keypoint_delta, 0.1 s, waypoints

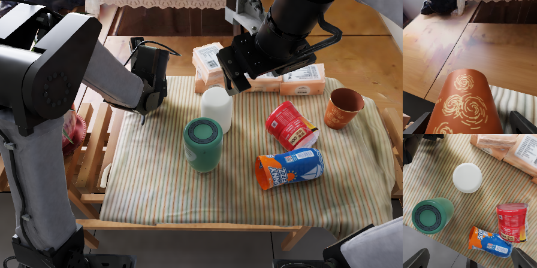R 83 330 354, -17 95 27, 88 2 47, 92. L -181 528 560, -36 51 78, 93 19 30, 85. Camera 562, -1 81 59, 100 2 0

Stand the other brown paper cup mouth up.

R500500499496500499504499502 L495502502496503495511504505
